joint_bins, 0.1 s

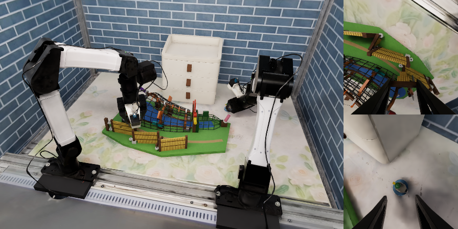R joints -3 119 72 -8 -27 -36, 488 -260 37, 53 42 -73, 64 -77 2, 56. L joints -42 89 68 -68 0 113, 203 128 125, 2 -2 -100, -43 90 -2, 52. Camera -467 -153 704, 77 15 -62, 20 -98 0

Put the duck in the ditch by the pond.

128 128 128 128 128 128 156 128 128 125 131 128 126 33
